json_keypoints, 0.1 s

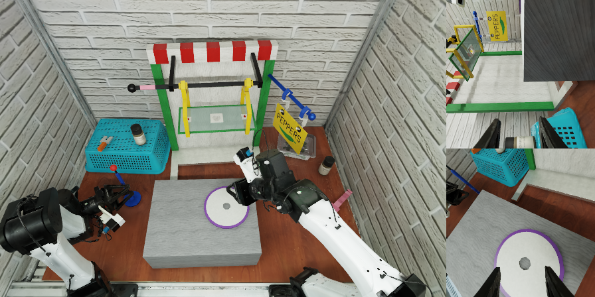R 257 -99 253, 44 58 -68, 56 -77 -29, 46. L 298 267 147, 48 -88 0, 1 1 -100, 39. Camera -115 -57 903, 62 0 -78, 0 -100 1
{"right": {"points": [203.7, -169.3, 335.0, 238.3, -73.8, 263.0, 275.6, -124.9, 243.6]}, "left": {"points": [240.0, 372.3, 146.8, 298.2, 267.4, 117.2, 297.3, 266.9, 176.4]}}

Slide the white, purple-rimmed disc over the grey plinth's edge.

{"right": {"points": [203.0, -176.3, 336.4, 218.6, -87.5, 250.4, 267.1, -132.9, 238.7]}, "left": {"points": [240.0, 370.3, 142.8, 300.4, 266.6, 112.9, 300.1, 266.6, 173.2]}}
